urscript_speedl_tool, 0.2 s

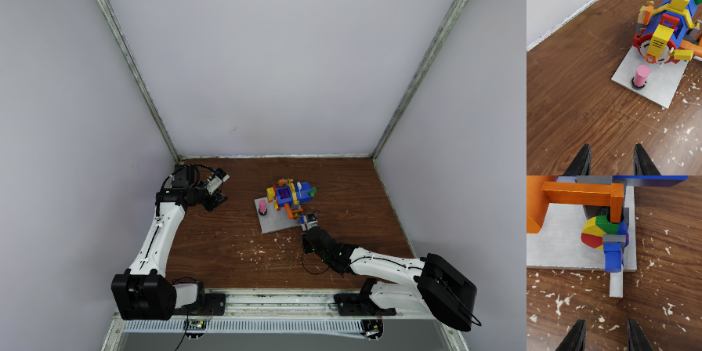R 170 840 375, -19 67 72, 97 1 25, 37. L -172 668 460, 50 70 50, 68 4 -73, 38. Camera 910, -1 77 64, 100 2 0

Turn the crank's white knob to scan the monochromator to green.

speedl(in_tool([-0.001, -0.005, -0.002, 0.00, 0.00, 0.00]), a=5) # right
rq_move(158) # right
speedl(in_tool([-0.066, -0.010, -0.093, 0.28, 0.02, -0.32]), a=5) # left
rq_move(156) # left
